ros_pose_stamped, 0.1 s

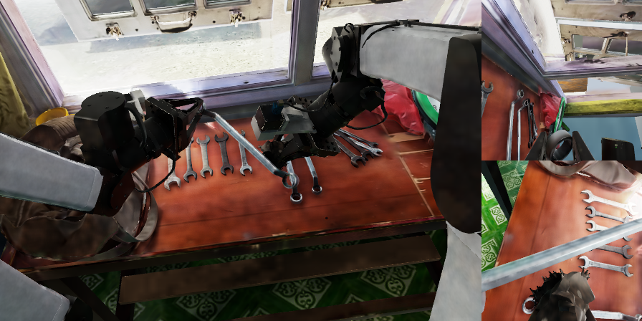R 339 -25 124, -8 64 -76, 87 42 26, 24. L 395 132 164, 88 -45 -13, 7 -15 99, 24. Camera -63 -49 558, 65 15 -75, 16 -99 -6
right_pose: {position: {x: 0.3386, y: -0.0248, z: 0.1240}, orientation: {x: -0.463, y: -0.817, z: -0.276, w: 0.207}}
right_gripper: {position: 0.0241}
left_pose: {position: {x: 0.3952, y: 0.1318, z: 0.1642}, orientation: {x: 0.659, y: 0.362, z: 0.372, w: 0.544}}
left_gripper: {position: 0.0243}

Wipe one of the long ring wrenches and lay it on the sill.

right_pose: {position: {x: 0.3327, y: -0.0233, z: 0.1230}, orientation: {x: -0.459, y: -0.814, z: -0.279, w: 0.222}}
right_gripper: {position: 0.0000}
left_pose: {position: {x: 0.3952, y: 0.1317, z: 0.1644}, orientation: {x: 0.660, y: 0.361, z: 0.373, w: 0.544}}
left_gripper: {position: 0.0000}
